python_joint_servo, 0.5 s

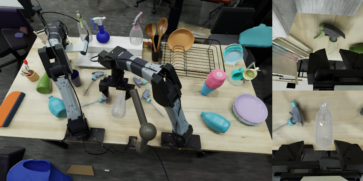R joints 55 122 109 -81 -13 57, 195 99 107, -22 9 -97, -6 -100 -8, 91. L joints 22 136 123 -66 -20 112, 455 497 70, 4 39 -92, -100 -1 -5, 41. Camera -186 -20 849, 49 2 -87, 7 -100 1
right.servo_j([0.957, 2.132, 1.902, -1.407, -0.227, 1.001])
right.gripper.move(0.091)
left.servo_j([0.377, 2.375, 2.153, -1.143, -0.349, 1.957])
left.gripper.move(0.041)

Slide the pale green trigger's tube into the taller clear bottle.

right.servo_j([0.966, 2.149, 1.903, -1.455, -0.230, 1.000])
right.gripper.move(0.092)
left.servo_j([0.382, 2.392, 2.168, -1.163, -0.349, 1.965])
